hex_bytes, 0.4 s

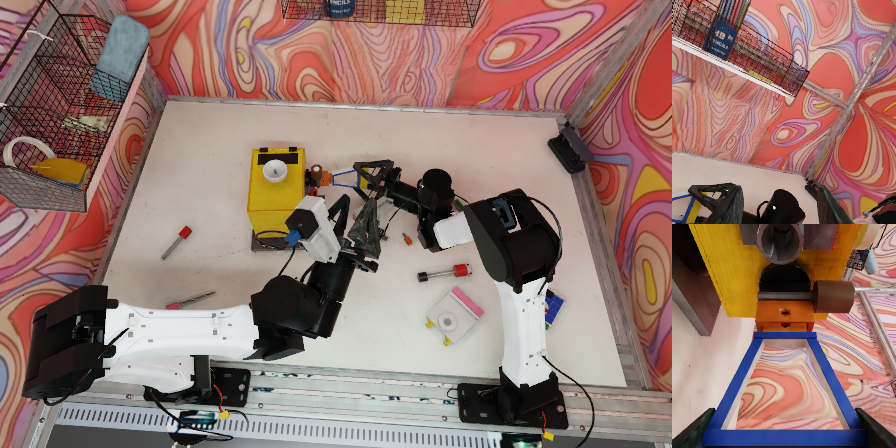R 48 750 531, -88 1 47, -2 -100 -1, 78. L 31 508 311, 35 -23 91, 79 -46 -42, 46. Camera 853, 0 88 48, 100 0 0

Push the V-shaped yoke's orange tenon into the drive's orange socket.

85E8008777FD8157FD9AE8008008008008008007E9
